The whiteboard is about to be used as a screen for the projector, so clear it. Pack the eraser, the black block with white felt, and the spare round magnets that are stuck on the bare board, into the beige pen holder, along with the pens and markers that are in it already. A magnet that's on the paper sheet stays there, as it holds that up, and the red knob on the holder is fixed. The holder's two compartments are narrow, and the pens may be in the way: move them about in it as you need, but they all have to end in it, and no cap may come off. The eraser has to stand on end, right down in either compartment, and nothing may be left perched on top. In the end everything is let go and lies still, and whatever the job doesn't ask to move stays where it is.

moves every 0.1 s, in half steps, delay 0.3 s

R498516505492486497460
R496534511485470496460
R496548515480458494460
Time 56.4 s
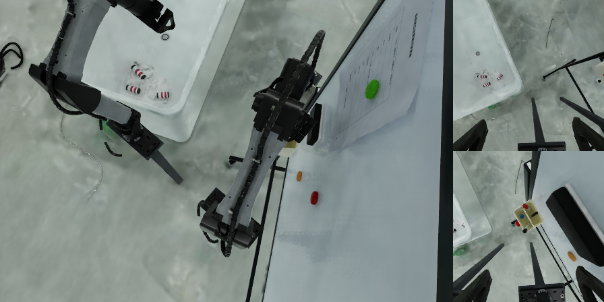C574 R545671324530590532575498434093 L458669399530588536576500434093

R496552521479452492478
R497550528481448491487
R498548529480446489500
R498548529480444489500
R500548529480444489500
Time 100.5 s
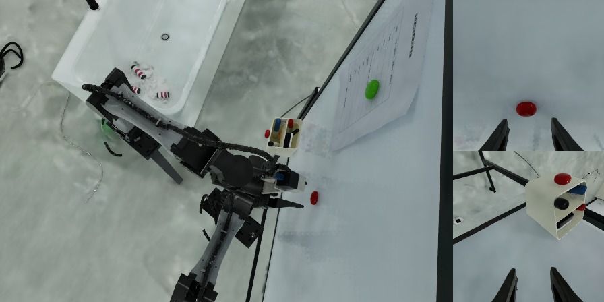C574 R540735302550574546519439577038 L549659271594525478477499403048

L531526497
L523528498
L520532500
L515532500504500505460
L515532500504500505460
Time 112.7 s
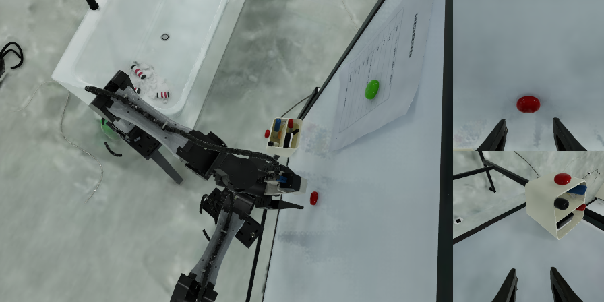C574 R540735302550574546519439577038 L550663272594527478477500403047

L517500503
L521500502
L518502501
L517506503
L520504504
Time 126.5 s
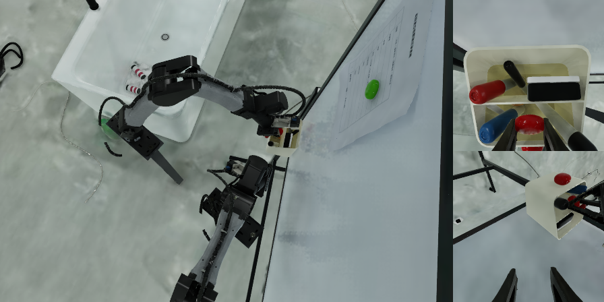C574 R540735302550574546519439577038 L553748341556582486477500403030

L498544496
L498546496
L499540498
L497534499
L498528501
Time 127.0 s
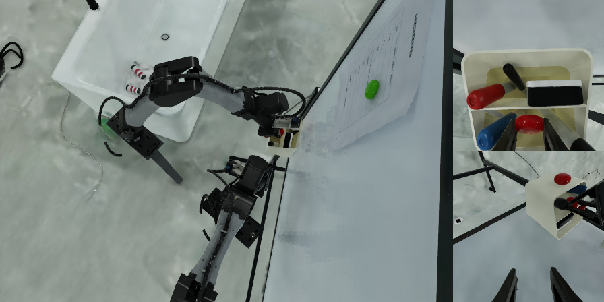C574 R540735302550574546519439577038 L554750340556581486477500403030

L498524501
L496526502
L496526502
L496524502
L496516500
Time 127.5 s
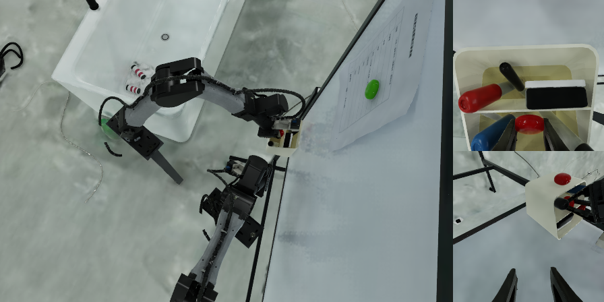C574 R540735302550574546519439577038 L554751340556581486477500403030

L498506501
hold
hold
L498500501500498500514
L498500501500498500507
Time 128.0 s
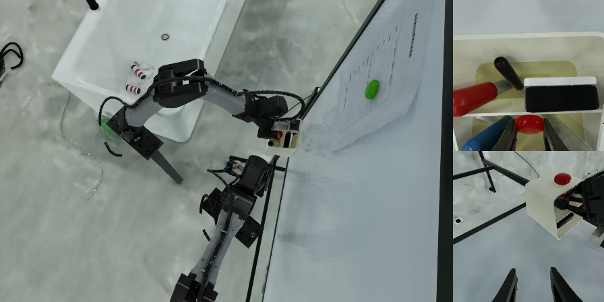C574 R540735302550574546519439577038 L554754340555582486477499403030

L498500501500498500506
hold
hold
hold
hold
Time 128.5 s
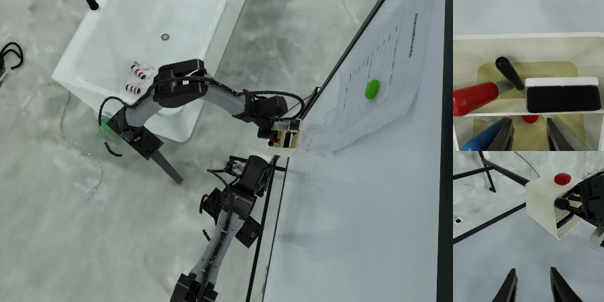C574 R540735302550574546519439577038 L554754340556582487477500403037

L492484501
L486470502
L476442504
L468418506
L469394509500500500522
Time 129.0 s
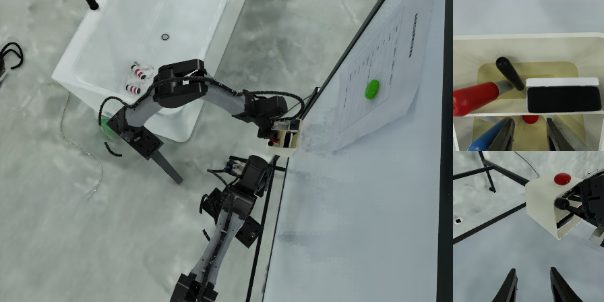C574 R540735302550574546519439577038 L553754340556582487477500403037

L475380513500500496522
L479386512500500496513
L478400510
L483434510
L492454510
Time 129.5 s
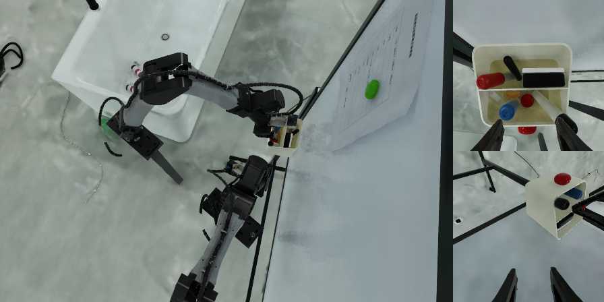C574 R540735302550574546519439577038 L548738340556582487478499403059

L500464509
L506462508
L510460508501502493500
L513460510500502491500
L512460508500502491500
